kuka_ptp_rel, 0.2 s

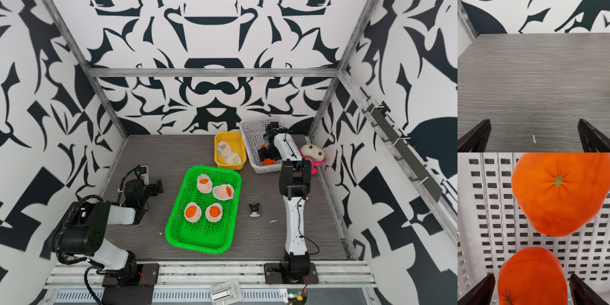R joints 2 142 128 -65 -1 -7, 527 -286 44, 19 2 -98, 16 -99 1, 77. L joints -4 91 21 47 -3 0, 386 305 74, 92 4 -40, 3 -100 -2, 92. Camera -121 -62 892, 64 -1 -77, -1 -100 0

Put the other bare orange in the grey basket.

R: PTP_REL {A1 -0.06, A2 -2.32, A3 2.42, A4 -4.07, A5 0.03, A6 -0.03}
R: GRIP(92.4)
